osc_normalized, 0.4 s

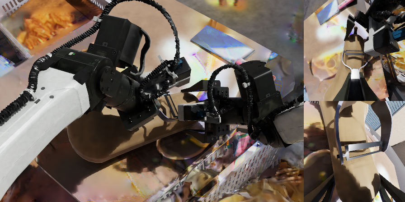R 470 -10 39, 40 83 -38, 79 -12 60, 86. L 422 62 143, 35 -29 -89, -91 -32 -25, 18. Camera 17 2 702, 60 8 -80, -6 -99 -15

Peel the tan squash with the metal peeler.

[0.000, 0.000, 0.000, 0.000, 0.000, 0.000, 0.03, -0.012, 0.054, 0.018, 0.026, 0.024, -0.045, 1.00]
